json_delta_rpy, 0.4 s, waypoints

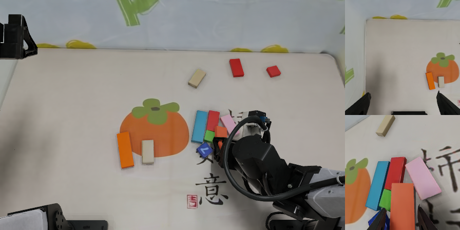R 222 -98 24, 71 29 -64, -2 -90 -43, 42. L 275 319 310, 43 -3 -90, -2 -100 2, 92. Camera -3 45 619, 45 -1 -89, 0 -100 2

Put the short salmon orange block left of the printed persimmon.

{"right": {"position": {"x": 1.2, "y": 2.5, "z": -2.8}, "rotation": {"roll": -0.6, "pitch": -0.3, "yaw": 0.5}, "grip": 0.41}, "left": {"position": {"x": 0.1, "y": 0.0, "z": 0.2}}}
